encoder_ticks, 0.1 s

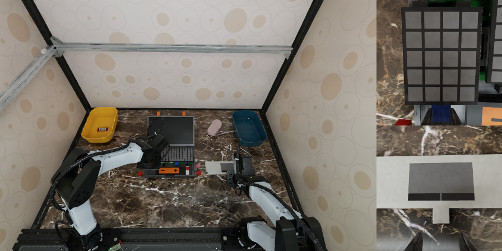R joints 5 62 23 -20 2 4, 250 -289 47, 51 1 -86, 1 -100 -1, 40. L joints -39 105 68 -43 -16 -36, 311 115 50, 30 11 -95, 0 -99 -11, 17. Camera -129 -50 875, 65 -2 -76, -1 -100 2
2107,2755,2315,1819,2076,2091,40,1608,3244,2818,1562,1870,1640,17

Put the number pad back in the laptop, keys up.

2107,2755,2315,1819,2076,2091,40,1607,3243,2824,1555,1860,1634,3
